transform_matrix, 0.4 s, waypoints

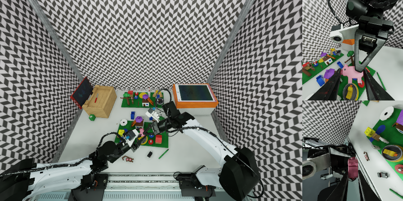R 202 -20 220, -18 88 -45, 44 -34 -83, 20. L 201 3 216, 67 -74 -9, -74 -65 -17, 48. Camera -47 -54 795, 64 1 -77, 0 -100 -1
right matrix: 0.882 0.435 -0.178 0.202 0.343 -0.338 0.876 -0.020 0.321 -0.834 -0.448 0.220; gripper: 0.020
left matrix: -0.071 -0.743 0.666 0.201 -0.177 -0.647 -0.741 0.003 0.982 -0.170 -0.086 0.216; gripper: 0.048

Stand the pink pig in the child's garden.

right matrix: 0.880 0.440 -0.176 0.201 0.344 -0.338 0.876 -0.021 0.326 -0.832 -0.449 0.221; gripper: 0.010
left matrix: -0.072 -0.744 0.664 0.200 -0.175 -0.646 -0.743 0.002 0.982 -0.169 -0.084 0.217; gripper: 0.040
